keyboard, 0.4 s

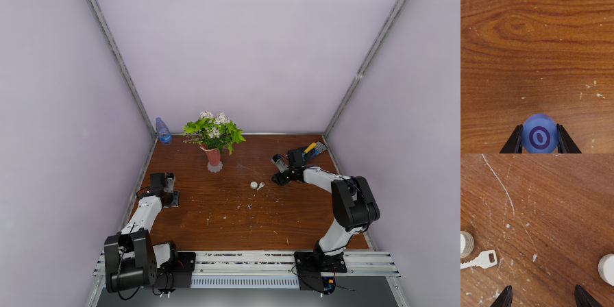R 252 834 516, -30 85 43, 84 2 55, 58. L -279 824 388, 1 90 43, 100 0 -1, 29. Camera 891, 0 78 63, 100 0 0

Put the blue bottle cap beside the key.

R> d45 f8 w10 i2 q1 j2 L> d46 f1 w8 e5 x11
